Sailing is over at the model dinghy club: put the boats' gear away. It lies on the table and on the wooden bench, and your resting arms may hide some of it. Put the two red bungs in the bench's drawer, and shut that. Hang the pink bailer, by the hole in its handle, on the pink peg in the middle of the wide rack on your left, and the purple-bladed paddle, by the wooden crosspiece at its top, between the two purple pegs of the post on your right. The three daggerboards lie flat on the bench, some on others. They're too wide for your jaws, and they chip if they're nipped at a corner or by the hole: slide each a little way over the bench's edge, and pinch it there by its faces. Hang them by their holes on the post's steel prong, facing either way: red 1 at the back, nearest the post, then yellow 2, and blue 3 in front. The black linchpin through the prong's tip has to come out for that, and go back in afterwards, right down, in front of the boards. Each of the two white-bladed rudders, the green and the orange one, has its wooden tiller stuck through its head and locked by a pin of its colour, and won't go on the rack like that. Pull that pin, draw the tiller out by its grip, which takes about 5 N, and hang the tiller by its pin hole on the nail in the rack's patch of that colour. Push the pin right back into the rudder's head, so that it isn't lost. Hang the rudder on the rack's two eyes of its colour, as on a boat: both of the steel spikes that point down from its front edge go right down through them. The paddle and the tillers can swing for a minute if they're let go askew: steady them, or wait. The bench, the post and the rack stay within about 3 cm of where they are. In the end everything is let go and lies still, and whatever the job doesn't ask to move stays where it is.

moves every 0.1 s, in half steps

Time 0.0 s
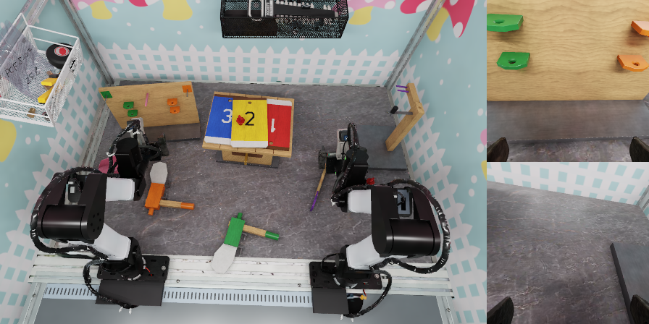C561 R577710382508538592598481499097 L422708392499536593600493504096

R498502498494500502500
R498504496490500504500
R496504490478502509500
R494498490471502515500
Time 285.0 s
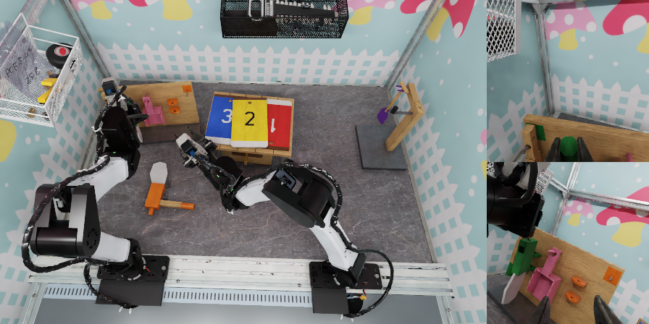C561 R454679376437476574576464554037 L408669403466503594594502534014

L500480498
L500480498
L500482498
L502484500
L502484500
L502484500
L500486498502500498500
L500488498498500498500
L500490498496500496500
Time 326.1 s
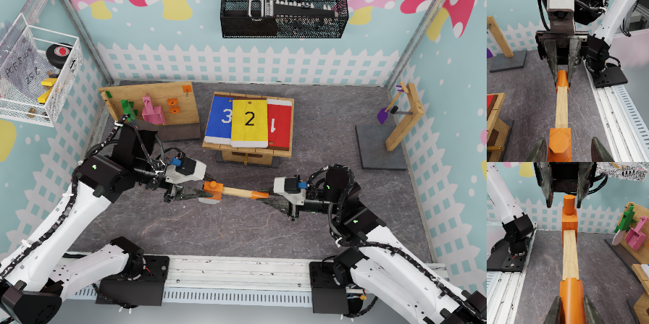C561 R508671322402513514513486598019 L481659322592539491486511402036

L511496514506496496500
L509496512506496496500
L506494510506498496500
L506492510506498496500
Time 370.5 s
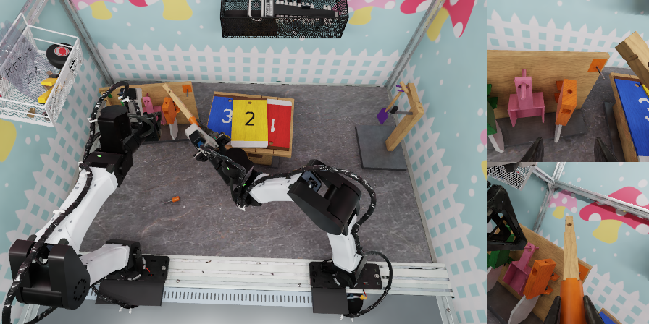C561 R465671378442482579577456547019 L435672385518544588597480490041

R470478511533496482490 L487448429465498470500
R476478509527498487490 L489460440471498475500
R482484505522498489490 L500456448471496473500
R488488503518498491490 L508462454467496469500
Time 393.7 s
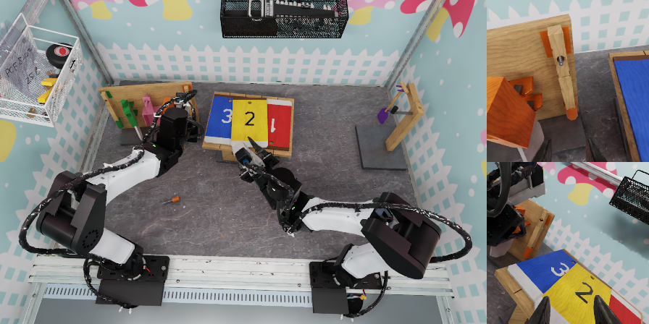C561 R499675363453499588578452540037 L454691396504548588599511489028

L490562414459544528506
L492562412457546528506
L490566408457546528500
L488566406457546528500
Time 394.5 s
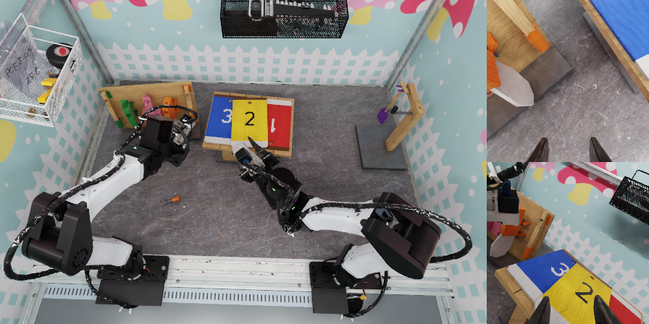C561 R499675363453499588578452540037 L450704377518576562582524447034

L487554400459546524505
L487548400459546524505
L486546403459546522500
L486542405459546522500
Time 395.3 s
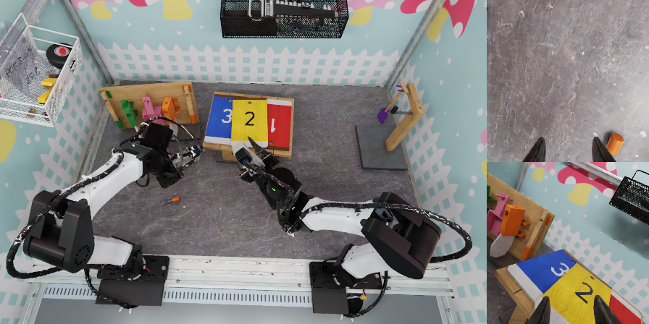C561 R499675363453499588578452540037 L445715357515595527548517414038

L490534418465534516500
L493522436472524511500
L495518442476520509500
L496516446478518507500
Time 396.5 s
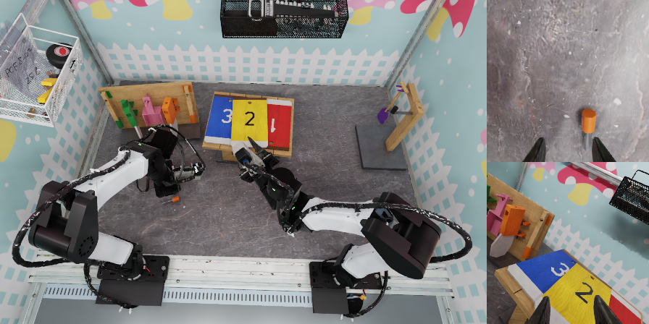C561 R499675363453499588578452540037 L444720348510599510528507404038

L494506462486504505500
L494506464486504505500
L494506464486504505500
L494506464486504505500
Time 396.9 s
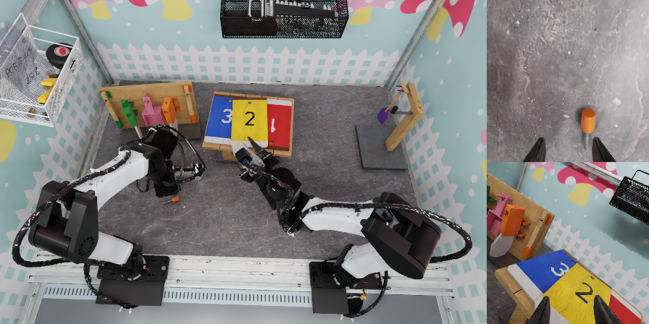C561 R499675363453499588578452540037 L444720348509599510528507404038

L494506464486504505500
L494506464486502505500
L494506464486502505500
L495506468488502503500
L493504472488502503500
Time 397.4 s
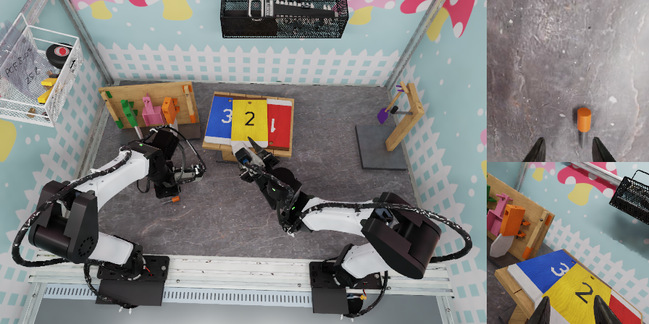C561 R499675363453499588578452540037 L444720347509599508527506404038

L493504474488502503500
L495504474490502502500
L495504474490500502500
L495504476490500502500
L495504476490500502500
L495504476490500502500
L495504476490500502500
L495504476490500502500
L495504476490500502500
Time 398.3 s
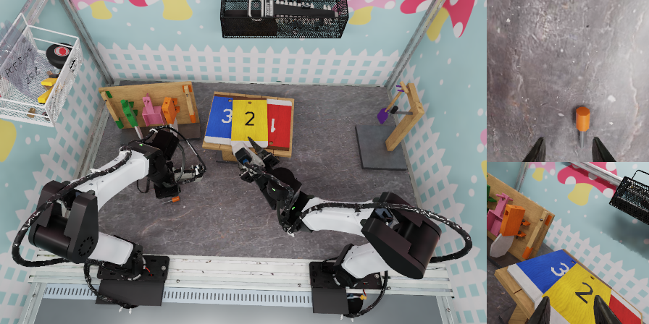C561 R499675363453499588578452540037 L444720347508599508527505404038

L495504476490500502500
L495504478492500502500
L497504484494500500500
L499502488
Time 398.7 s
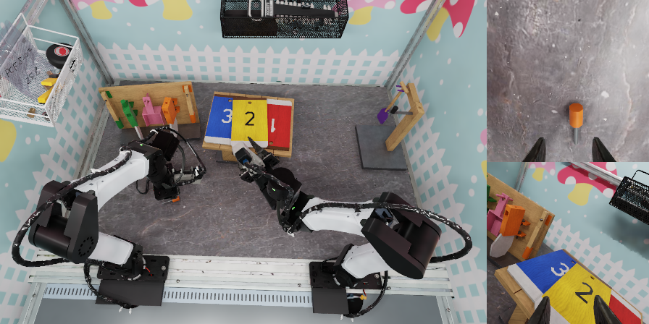C561 R499675363453499588578452540037 L443721345507600505526503404038

L500502490
L500502492
L500502492
L500502492
L502508492
L502514492
L504526490
L504536490
L504532492
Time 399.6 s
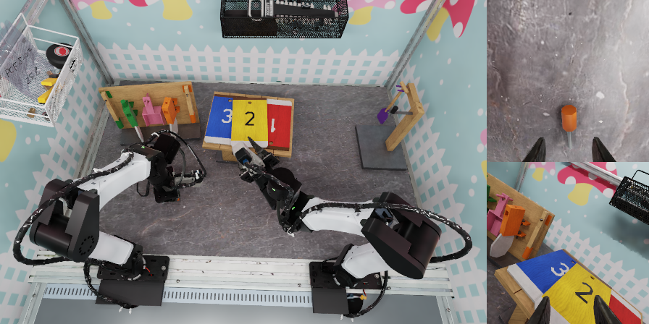C561 R499675363453499588578452540037 L443724343507600503526501403038

L506528498500500498500
L508526502
L508528500
L504524498
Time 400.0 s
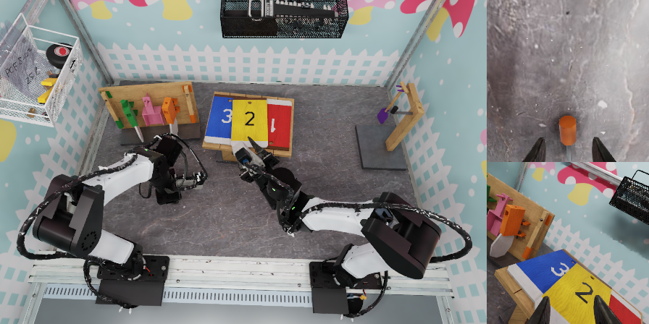C561 R499675363453499588578452540037 L443727343507600503525501403038

L504522500
L504522500
L504524498
L504522496
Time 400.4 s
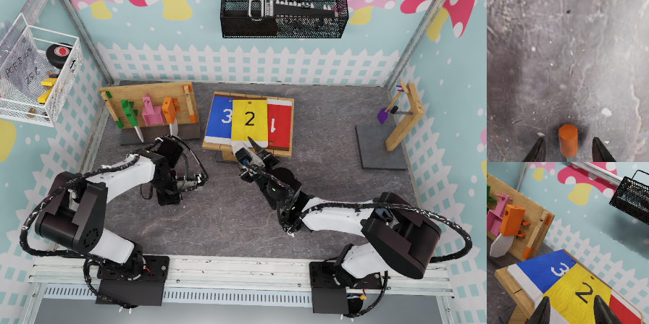C561 R499675363453499588578452540037 L443729343507600503525501403038

L504518498
L504514498
L502510498
L502508496
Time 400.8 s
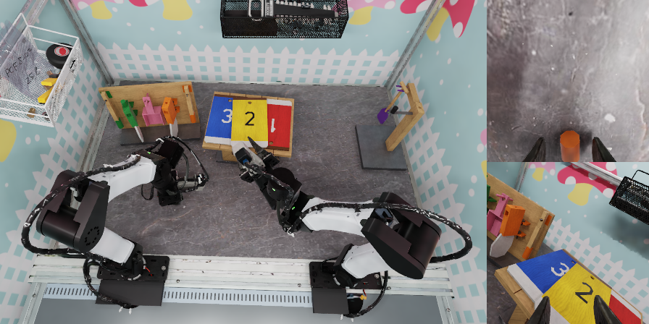C561 R499675363453499588578452540037 L444730344507600503525502403038

L502508494
L502508494
L502508494
L500508494
L500508494
L500508494
L500508494
L500508494
L502508494
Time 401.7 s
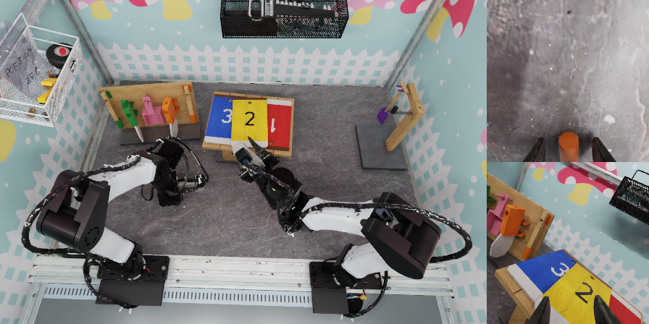C561 R499675363453499588578452540037 L444731343507600503525501403038

L502504496
hold
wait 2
L506498502
L508496504
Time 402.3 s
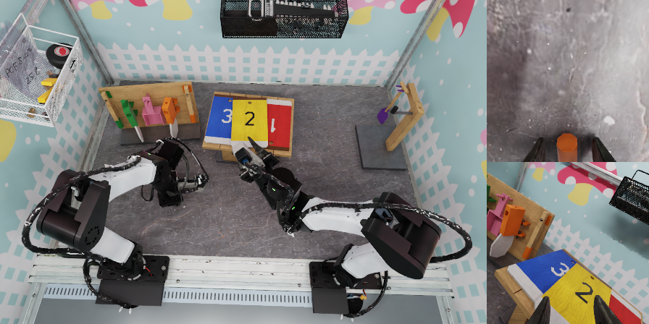C561 R499675363453499588578452540037 L444731343507600503526501403038

L508496504500500498461
L506496504500500498461
L506496506502500498482
L506496506502500500487
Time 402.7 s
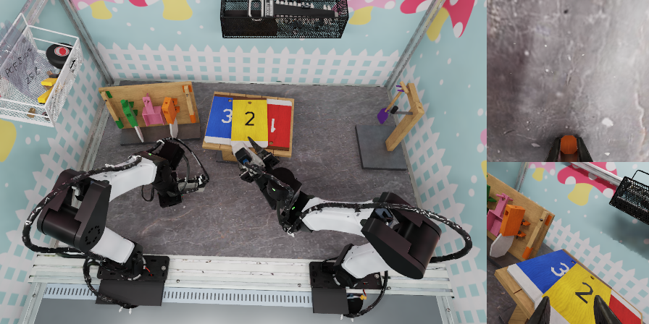C561 R499675363453499588578452540037 L444732343507600503526501403013

L506496506502500500487
L504494506502500500487
L502494506
L502494506
L502494506
L502496506
L502494506
L502496506
L502496506
L502496506
L502494506
L502496506
L502496506
L502496506
L502494508
L500494508
L500496506
L500496508
L500496508
L500496506
L500496506
L500496506
L500496508
L500496506
L500496506
L500496506
L500496506
L500486506500500500509
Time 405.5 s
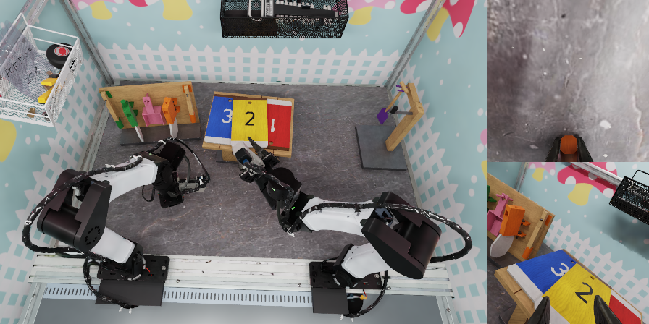C561 R499675363453499588578452540037 L445731343507600503526501403013

L500476504
L498456506504496498500
L492440502506494498500
L489422513514484491500
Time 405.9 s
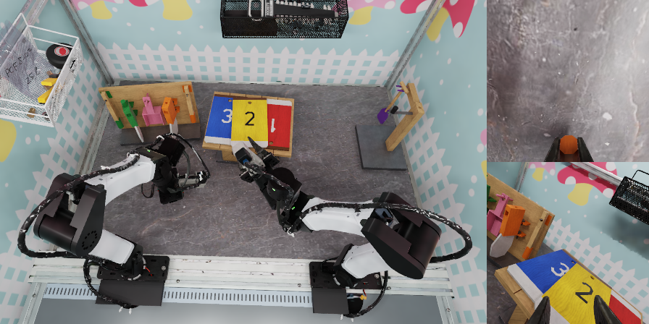C561 R499675363453499588578452540037 L445725345509599507527504404014

L487414525521478487500
L482414535525470483500
L482416539527466481500
L484418543529464477500
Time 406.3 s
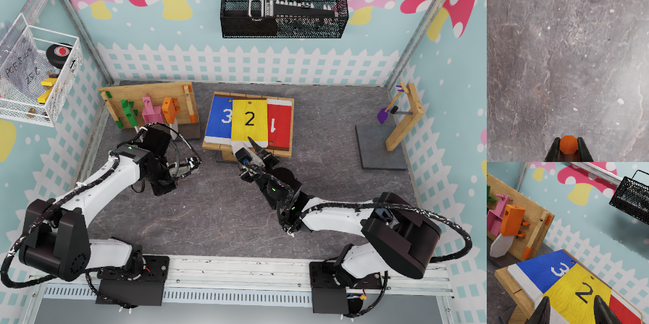C561 R499675363453499588578452540037 L443713351514597522541515410014

L486416549533464474500
L488412553535464472500
L491408560537466472500
L491402564541466470500
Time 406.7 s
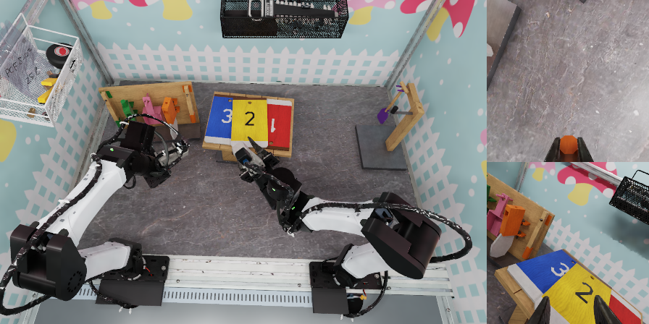C561 R499675363453499588578452540037 L440702357518590539558522421014

L489400567543466470500
L489398567545468468500
L489392571547468468500
L489388573548470466500
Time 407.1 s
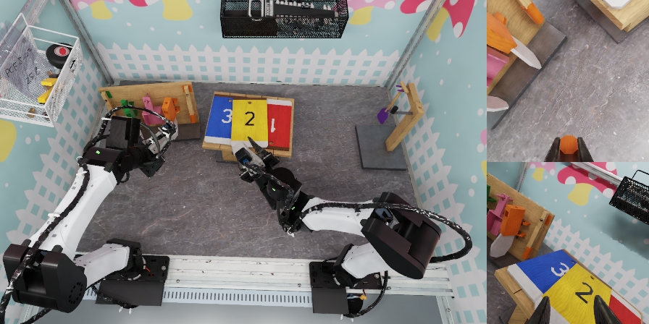C561 R499675363453499588578452540037 L438690364521579557573526436014

L489384575548470466500
L487380575550470466500
L487376575552472466500
L485372575554472463500
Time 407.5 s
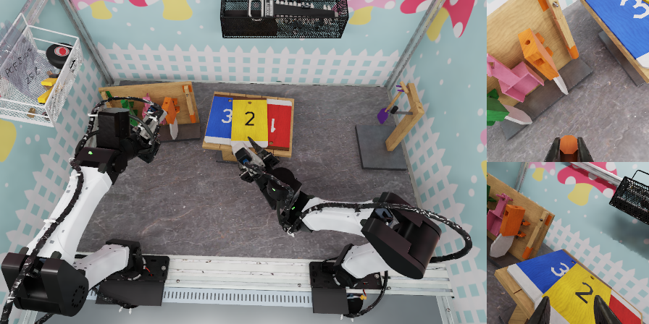C561 R499675363453499588578452540037 L436679373522565573585524453014

L483366573556474463500
L483362575560474463500
L485360575560476463500
L494382586562478463500
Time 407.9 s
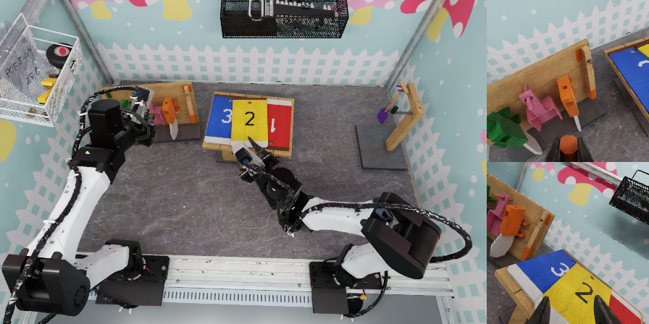C561 R499675363453499588578452540037 L436666383522545587593518467014

L498406598560476463500
L498434578547482474500
L503462572541484476500
L511472566541486478500
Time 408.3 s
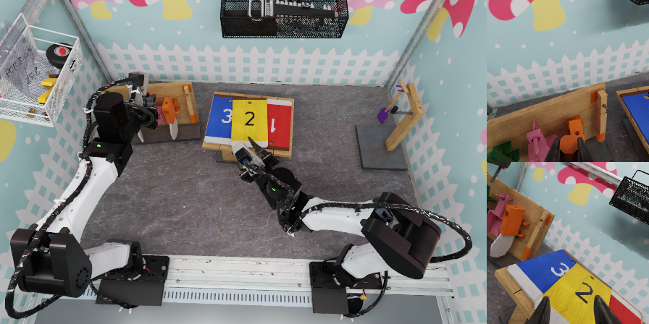C561 R499675363453499588578452540037 L437662395519527594597510477014

L517480567541486478500
L508480550533488482500
L502472538531490485500
L497466528531490487500
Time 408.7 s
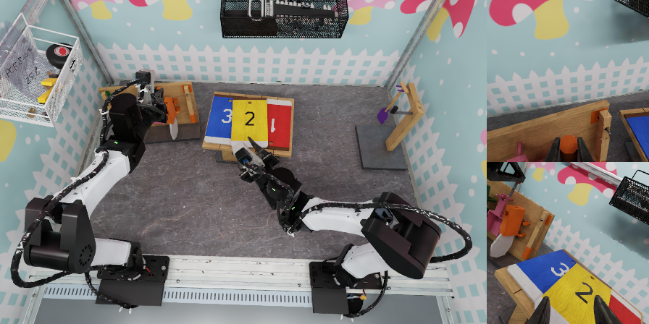C561 R499675363453499588578452540037 L439665403517518597598505482014

L501478526529492487500
L503492520524494489500
L499492512520494491500
L496488506518494495500
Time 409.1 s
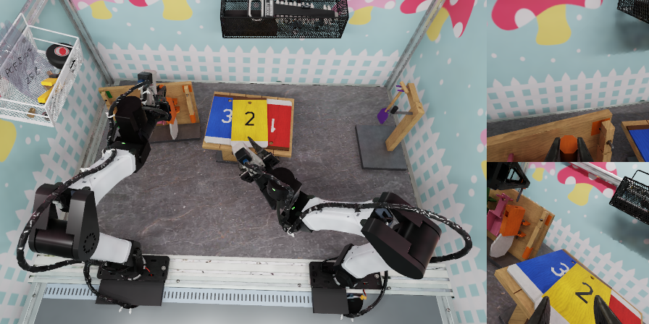C561 R499675363453499588578452540037 L440667406516512598599502483014

L494488502516496495500
L496494502514496497500
L496498500510496498500
L494498500510496498500
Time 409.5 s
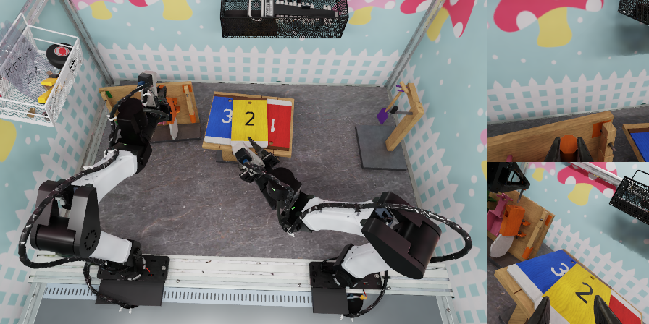C561 R499675363453499588578452540037 L440668407516510598599502484014

L494494498510496498500
L496492498510496500500
L496490500510498500500
L496490500508498500500
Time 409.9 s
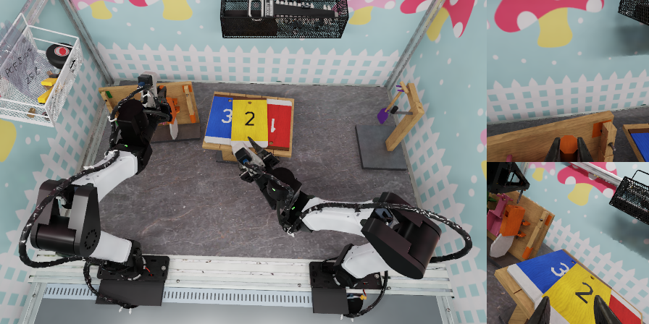C561 R499675363453499588578452540037 L440668407516509598599501484014

L496490500508498500500
L496490500508498500500
L496490498508498500500
L496490498508498500500
L496492500508496500500
L496490500508498500500
L496490498508498500500
L496490498508498500500
L496490498508498500500
L496490498508498500500
L496490498508498500500
L496490498508498500500
L496490498508498500500
L496492500508498500500
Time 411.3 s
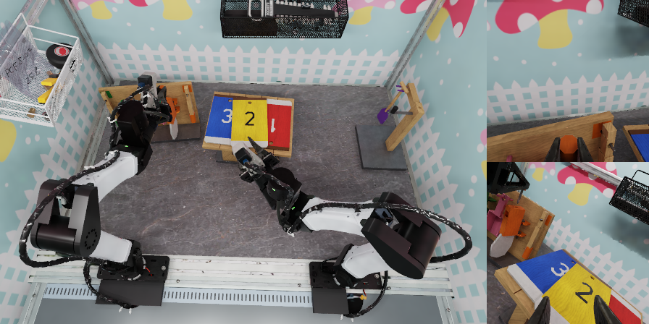C561 R499675363453499588578452540037 L440668407516508598599501484014

L496492500506498500500
L496494500
L496498500
hold
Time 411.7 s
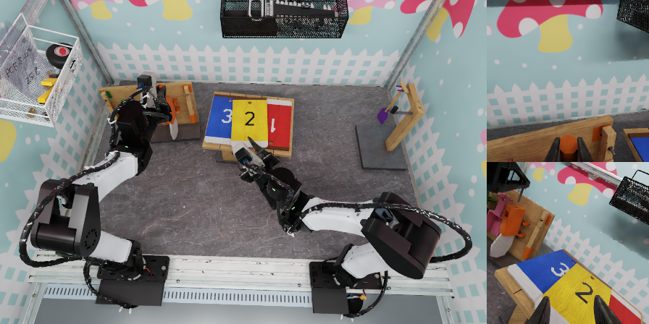C561 R499675363453499588578452540037 L440667407516506599599501484014

L496500500
hold
L496502500
L496502500
L496504500504498500500
L496506500506498500500
L498508498508498500500
L498506500508498500500
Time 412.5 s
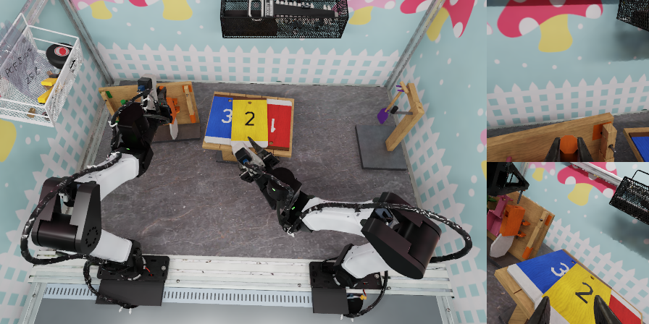C561 R499675363453499588578452540037 L440669406516504599599501484014

L498500500510498500500
L498494500508500500500
L498494500
L498494500
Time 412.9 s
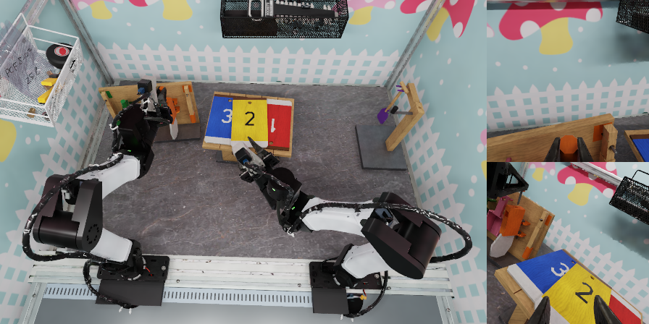C561 R499675363453499588578452540037 L440669406515501599599501484014

hold
hold
hold
hold
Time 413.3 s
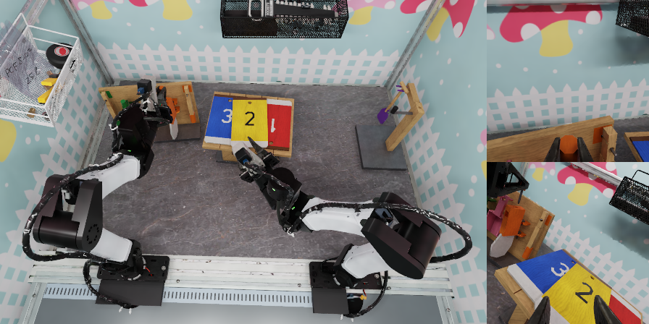C561 R499675363453499588578452540037 L440668406515500599599501485014

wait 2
L500504500
L500504500
L500508500
L500510500
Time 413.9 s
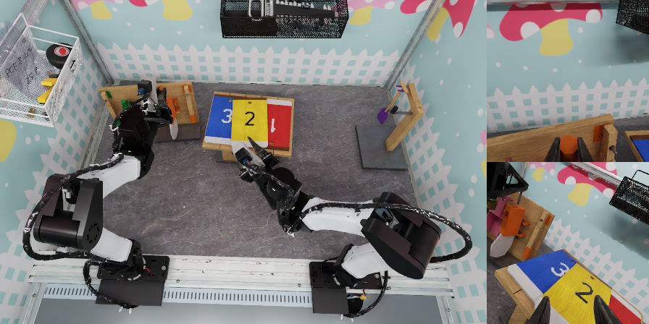C561 R499675363453499588578452540037 L440669406515501599599501485014

L500512500
L500512500
L500510500
L500508500
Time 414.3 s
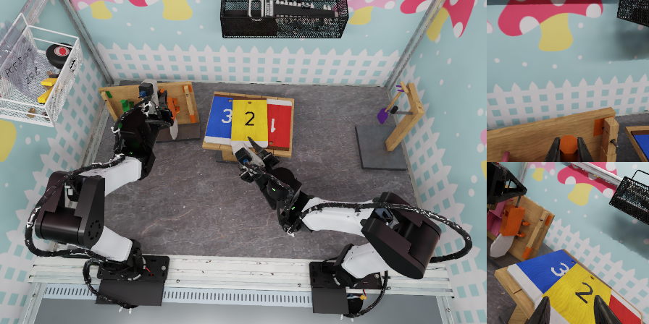C561 R499675363453499588578452540037 L440672406515501599599501484014

L500510502
L500512502
L500514500
L500514500
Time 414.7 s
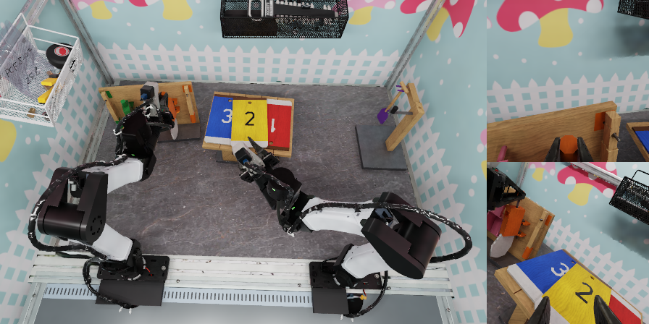C561 R499675363453499588578452540037 L440675406515502599599501484014

L500508500
L500506502
L500508500
L500510500
